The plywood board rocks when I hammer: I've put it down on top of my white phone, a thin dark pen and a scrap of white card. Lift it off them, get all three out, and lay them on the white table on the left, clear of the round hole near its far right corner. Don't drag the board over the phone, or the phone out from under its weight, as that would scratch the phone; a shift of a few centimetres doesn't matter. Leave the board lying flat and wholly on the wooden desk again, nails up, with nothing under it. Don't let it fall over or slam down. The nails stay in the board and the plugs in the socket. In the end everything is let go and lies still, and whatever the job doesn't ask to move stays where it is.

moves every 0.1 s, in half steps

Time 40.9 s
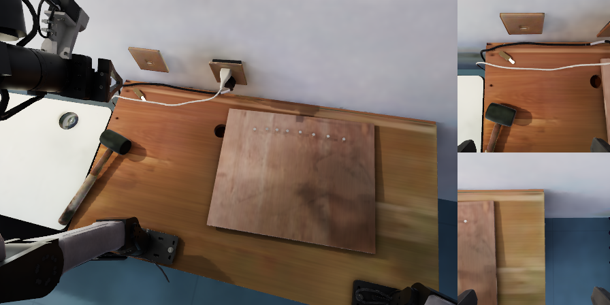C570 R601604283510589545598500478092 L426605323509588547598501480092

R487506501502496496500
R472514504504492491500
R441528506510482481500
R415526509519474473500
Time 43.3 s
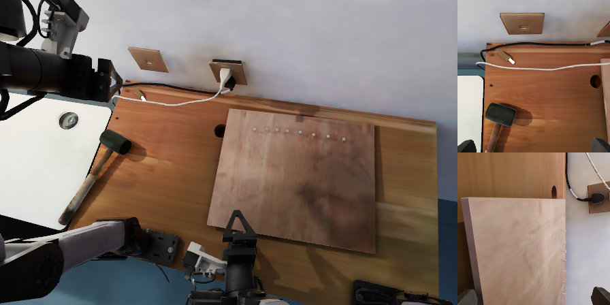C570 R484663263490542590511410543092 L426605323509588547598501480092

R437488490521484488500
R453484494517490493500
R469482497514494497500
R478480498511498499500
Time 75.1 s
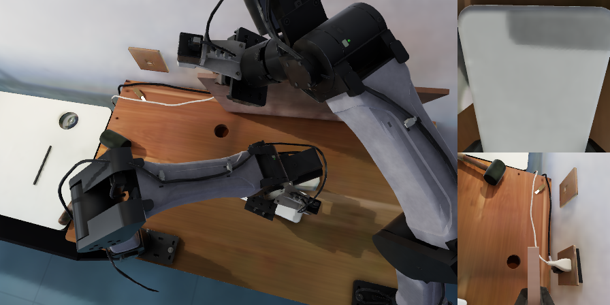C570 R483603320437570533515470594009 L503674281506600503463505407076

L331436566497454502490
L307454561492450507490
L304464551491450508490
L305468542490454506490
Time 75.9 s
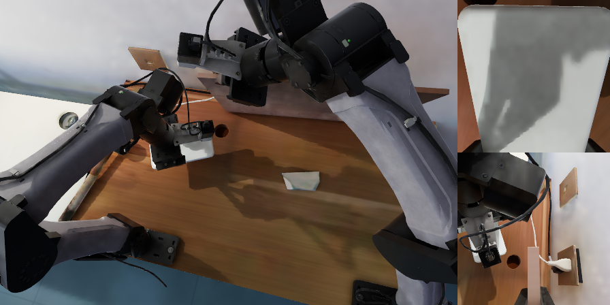C570 R483603320437570533515470594009 L444661307502600506526505404076

L321482493486466499490
L325484484486468496490
L331480486487468494490
L336480490491470492490
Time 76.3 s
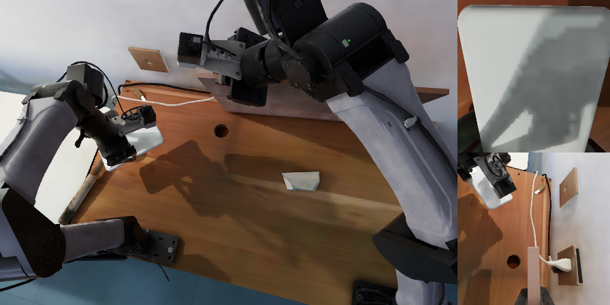C570 R483603320437570533515470594009 L415660309499600503550503414076

L339484495493470492490
L342496484492470491490
L343500479494468490490
L349508477495466491490
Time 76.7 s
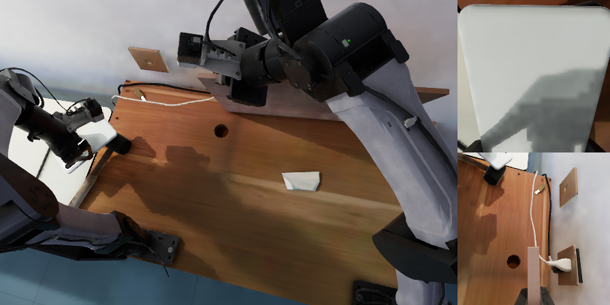C570 R483603320437570533515470594009 L381660310499600500573501432076

L354514477497466490490
L360522480498466492490
L361528482499464494490
L365532485499464494490
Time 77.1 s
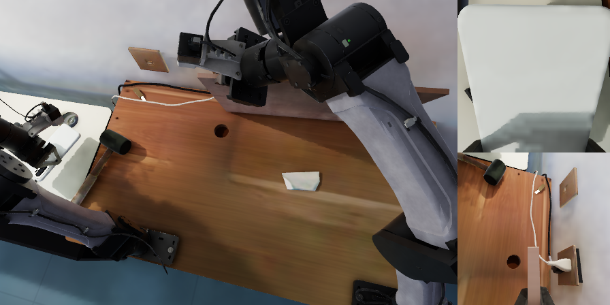C570 R483603320437570533515470594009 L355666307501600498587498450076

L363534486500462496490
L368536485500460496490
L375536482499458494490
L406534480498464492490
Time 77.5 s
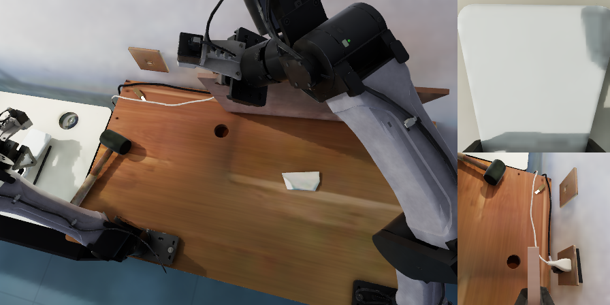C570 R483603320437570533515470594009 L329674308498600501595502468076

L434534477497470490490
L479528475495480487490
L501524477495488487490
L515516478495492487490
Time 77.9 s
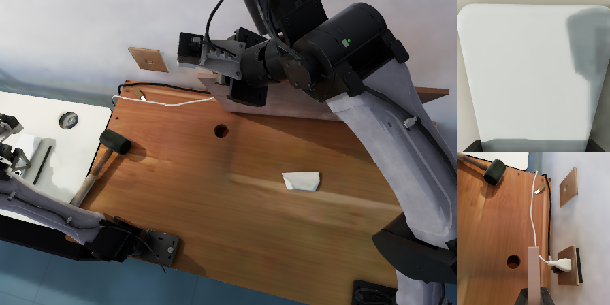C570 R483603320437570533515470594009 L321680308499600500597501477076

L516510479496494489490
L516508479497496490490
L516508479497496490490
L516508479497496490490
L516508479497496490490
L516508479497496490490
L516508479497496490490
L515508482497496490490
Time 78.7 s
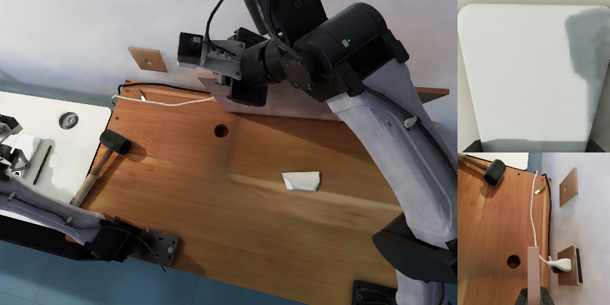C570 R483603320437570533515470594009 L321680307499600500598501479076

L516508484497498490490
L519508489495500491490
L517508493496500493490
L515508494496500493490
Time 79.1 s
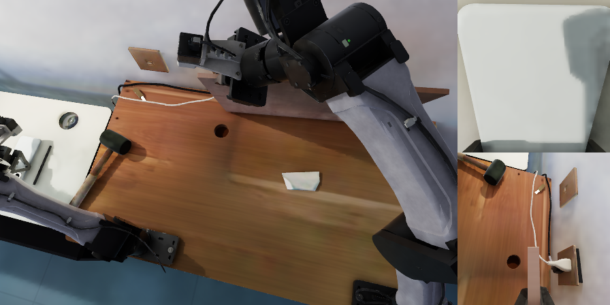C570 R483603320437570533515470594009 L321680306501600500598499480076

L513506495496502493490
L513506495497502495490
L511506496497502495490
L508504498
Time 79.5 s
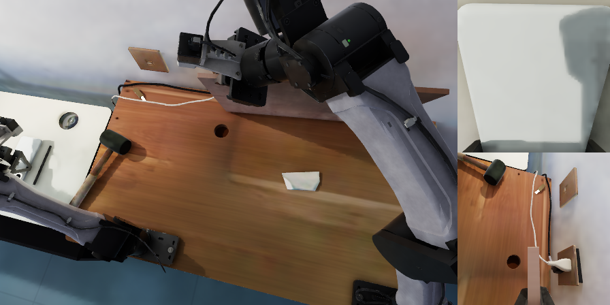C570 R483603320437570533515470594009 L322680305502600500598498480076

L507504496
L507504496
L508504498
L507504496
L507504496
L507504496
L508504498498500497516
L505504497498500497516
L505504497498500497515
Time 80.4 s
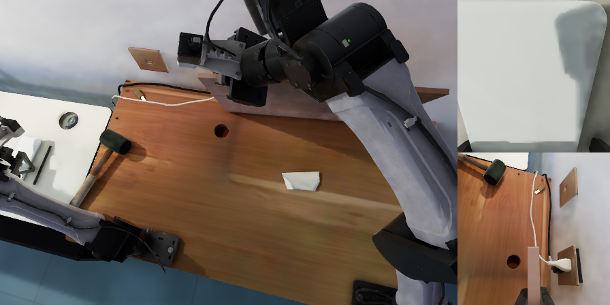C570 R483603320437570533515470594009 L323680305504600498598496480090

L495502503
L495502503
L495502503
L495494503
L495486503
L495468503
L495448503
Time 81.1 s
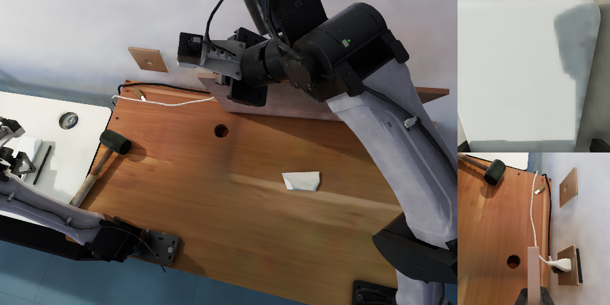C570 R483603320437570533515470594009 L325680304507600497598493480091

L508428507503504505500
L515412514506508510500
L551406521509516516500
L587396524511524519500
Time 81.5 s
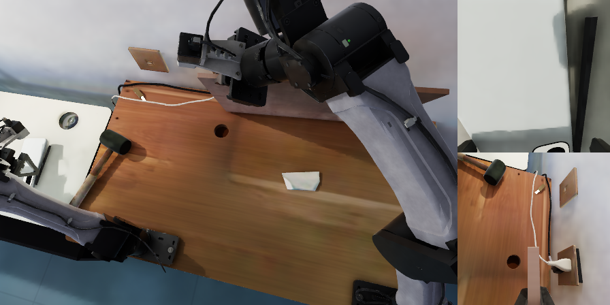C570 R483603320437570533515470594009 L334676301515599492596484478091

L624396533515532522500
L630404546520536528500
L628422547524538530500
L622434553528536530500
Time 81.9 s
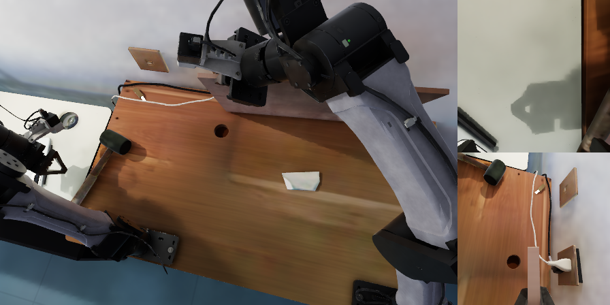C570 R483603320437570533515470594009 L365666300516598486589480459091

L621442555530534529500
L626448560532532528500
L634456557533530525500
L641462554532528521500
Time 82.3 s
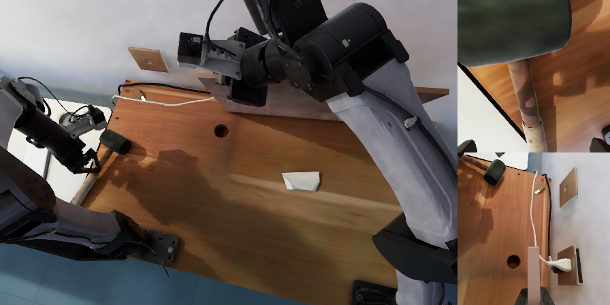C570 R483603320437570533515470594009 L389662301510598484578483440091

L644472547533524518483
L650478541533522513483
L657486533534520508491
L663488532535518505500
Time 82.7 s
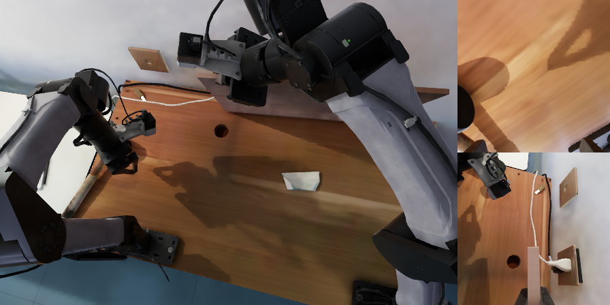C570 R483603320437570533515470594009 L420661299501599483560486421075

L669492526537516500500
L676494527536514495500
L682496521536512491500
L692498515536512486500
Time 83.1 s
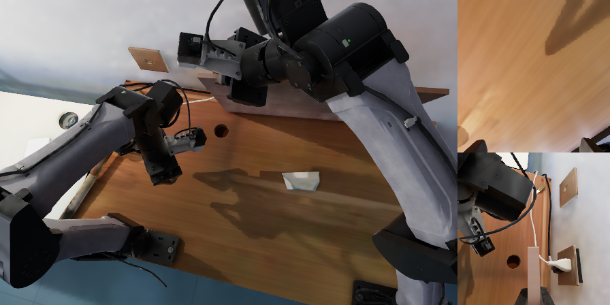C570 R483603320437570533515470594009 L445663292492599485542490410075

L702502512531512482500
L713498515530514476500
L726490521532514471500
L734490515529516465500
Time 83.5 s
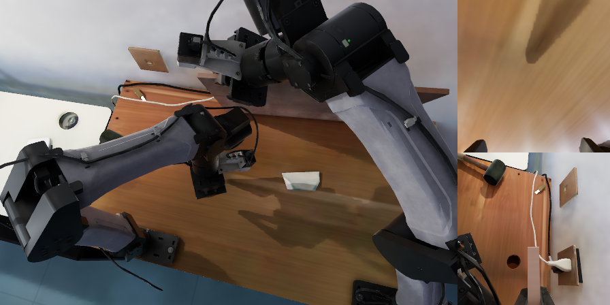C570 R483603320437570533515470594009 L470667286485598489526493404075

L735492516524516466500
L731492518521518465500
L727494523519520464500
L721494524515522466500
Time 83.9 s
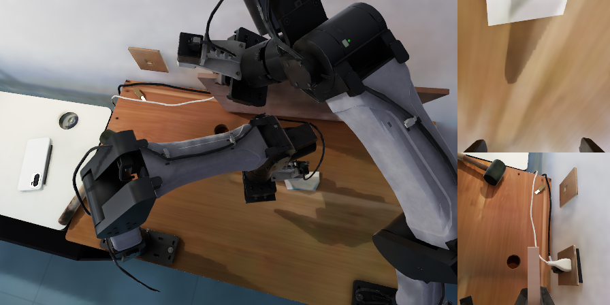C570 R483603320437570533515470594009 L496671285486599493514495401075

L694492521512520468500
L664490517510518473500
L615484513508514477500
L587478511509512479500
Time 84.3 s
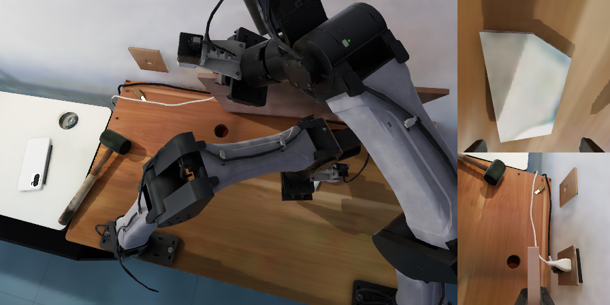C570 R483603320437570533515470594009 L519676287490599496504496400075

L561472509509508479500
L554468511508504477500
L554468511509504476500
L555468512509504476500
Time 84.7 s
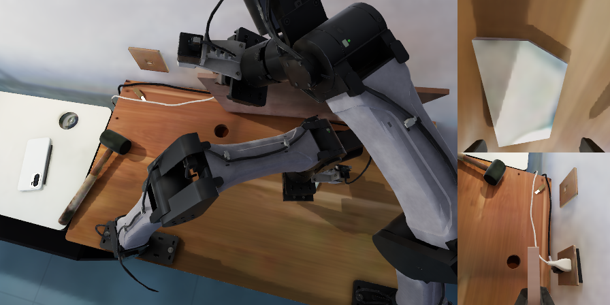C570 R483603320437570533515470594009 L519676286489599496502496400075

L555468512509504476500
L555468512509502476500
L550472511508502477500
L538480511506502483500
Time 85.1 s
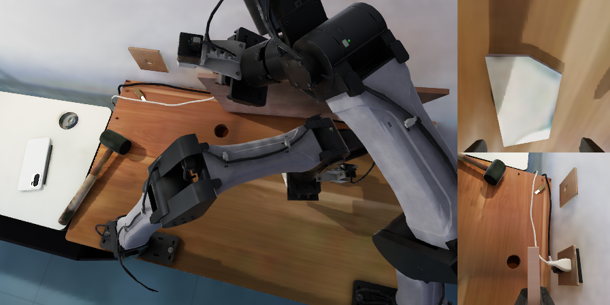C570 R483603320437570533515470594009 L522674287493600497501497400075

L531486510506500485500
L526486509505500488500
L517490506504500491500
L509492504503500494500
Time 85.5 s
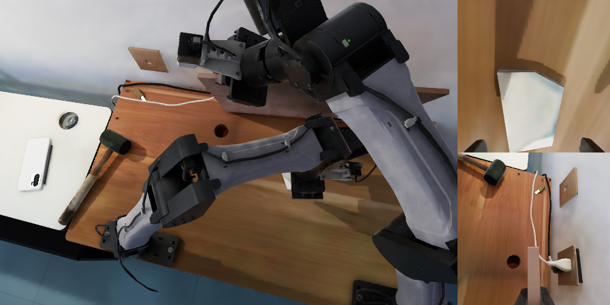C570 R483603320437570533515470594009 L525674288498600499501499400075

L504492502
L500492500
L497494499
L495494498
L495494498
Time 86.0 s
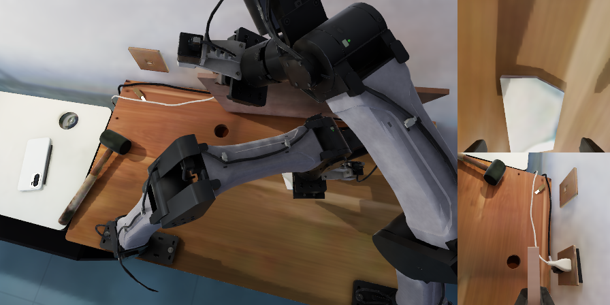C570 R483603320437570533515470594009 L526673288500600499501499400075

L495494498
L493500499
L493504499
L495506498
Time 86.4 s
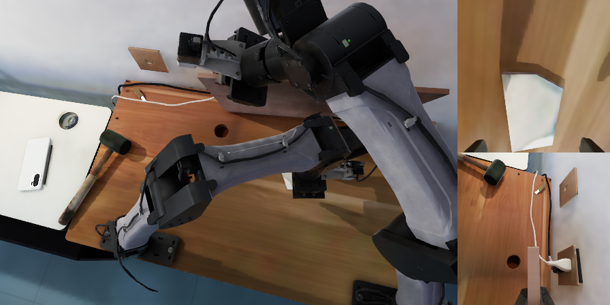C570 R483603320437570533515470594009 L526672288500600500501500400075

L497504499
L497504499
L497504499
L497504499
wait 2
L498510501
L498514501
L498516501
L502518503
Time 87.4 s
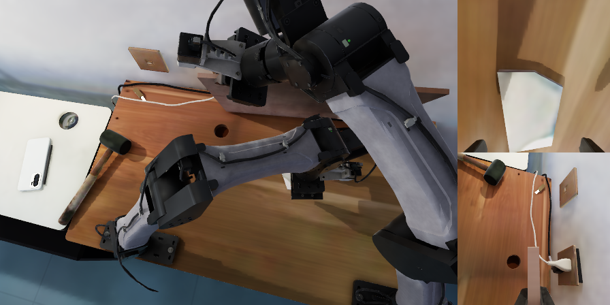C570 R483603320437570533515470594009 L525674287499600499501499400075

L505520504
L505520504
L505522504
L505526504
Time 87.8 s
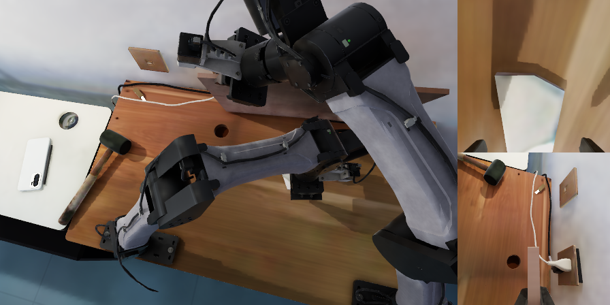C570 R483603320437570533515470594009 L525675287500600499501499400075

L505524504
L505526504
L505530504
L503530505
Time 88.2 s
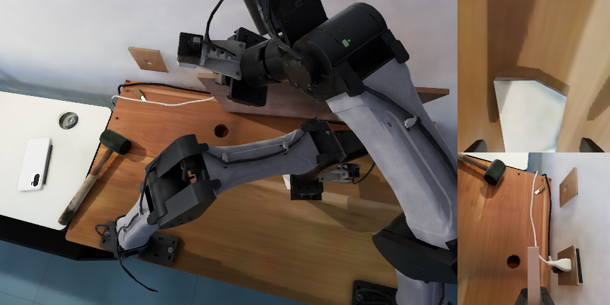C570 R483603320437570533515470594009 L526677288500600500501500400075

L502532503
L502534503
L502534503
L502538503
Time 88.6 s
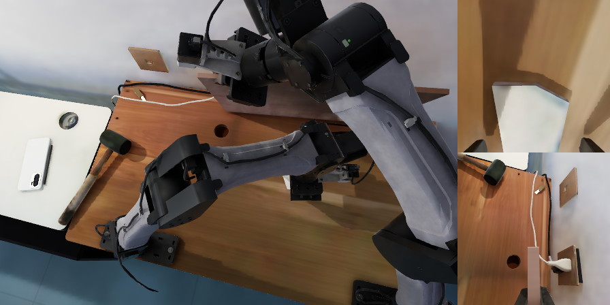C570 R483603320437570533515470594009 L526678288501600500501500400075

L501542502
L499542503
L499544503
L499546503
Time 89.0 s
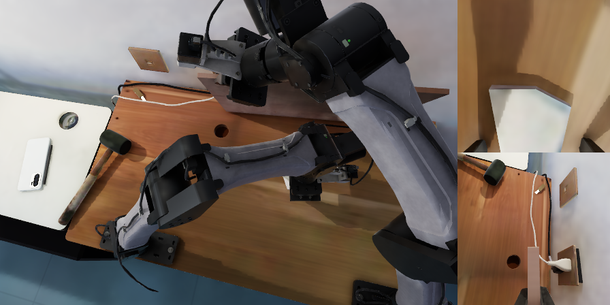C570 R483603320437570533515470594009 L526679288501600500501500400075

L498546501498498505500
L500500500500500500500
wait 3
L503500501
hold
L503498501500500500460
L503498501500500500460
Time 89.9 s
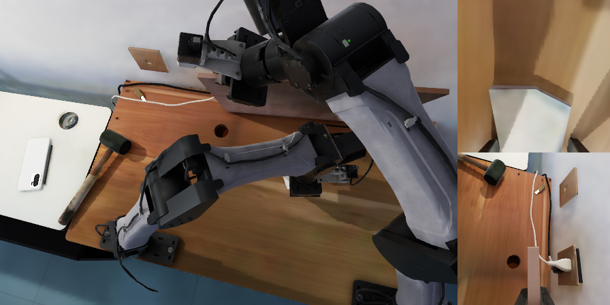C570 R483603320437570533515470594009 L526679288501600500501500400056

L503500501500500500460
L503500501502500499460
L503498501502500499460
L503500501500500500460
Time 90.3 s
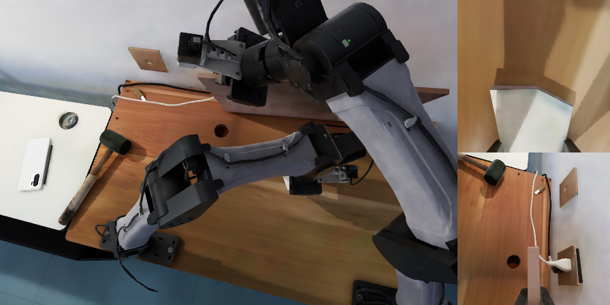C570 R483603320437570533515470594009 L526679288501600500501500400045

hold
hold
hold
hold
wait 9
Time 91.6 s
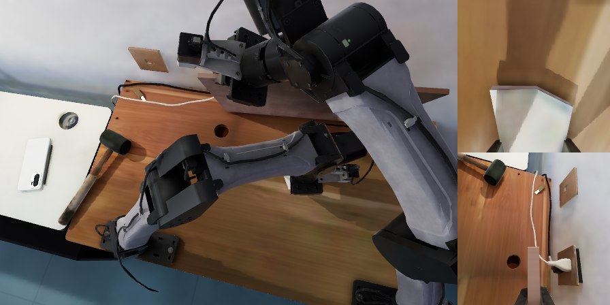C570 R483603320437570533515470594009 L526679288502600500500500400045

R500500500500500500495 L497496499500500500507
R500500500500500500495 L497490499
R500500500500500500495 L490476499500498500500
R500500500500500500507 L484462500
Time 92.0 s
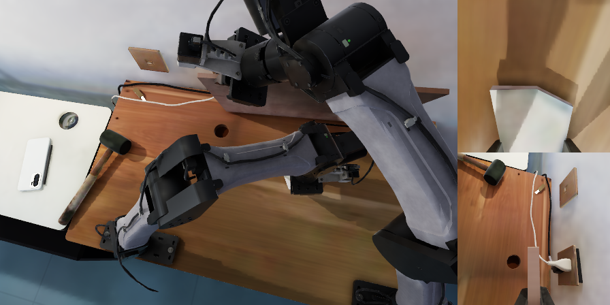C570 R483603320437570533515470594009 L526679288502600500500500400045

L449448499498490501500
L417434499498482501500
L366430498498470501500
L333438505498462501500
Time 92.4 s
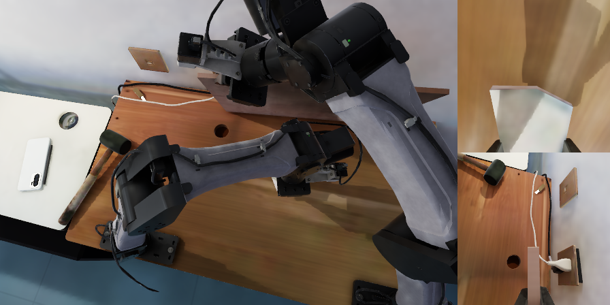C570 R483603320437570533515470594009 L514671286502600500507500400045

L315456518498454501500
L320468526499452498500
L325476535500452496500
L327480540500454496500
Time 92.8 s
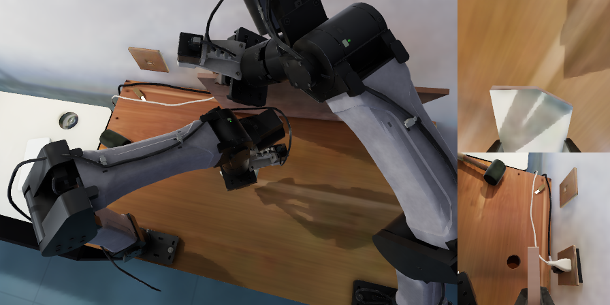C570 R483603320437570533515470594009 L487665290500600500528500404045

R499504489503502498500 L328484545500456496500
R496508477509502495500 L327486543498460497500
R495516455516504488500 L323490536495464498500
R495524438523508480500 L320492526493468499500
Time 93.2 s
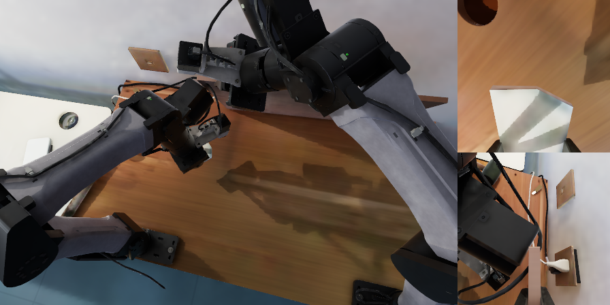C570 R483604317437569537515465592009 L456661302502600504557502418045

R490542409526510469500 L318490520491468500500
R491548406534516462500 L322492507488472500500
R492560413541524458500 L326494493487474498500
R498570419546532455500 L330492488486476496500
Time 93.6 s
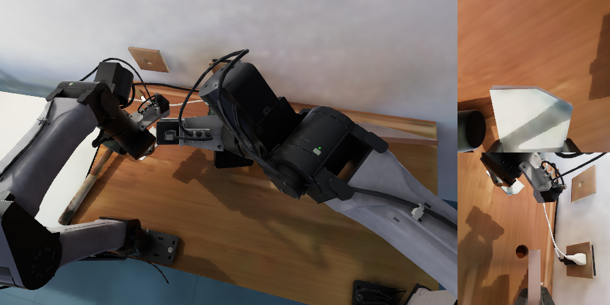C570 R478611298449571548509449585009 L424659309500600503577502436045

R505582428549538456500 L336492490490478494500
R513588433551542457500 L339490495492478493500
R521600440552544459500 L341500491492478493500
R529608442552544459500 L343506486493476492500
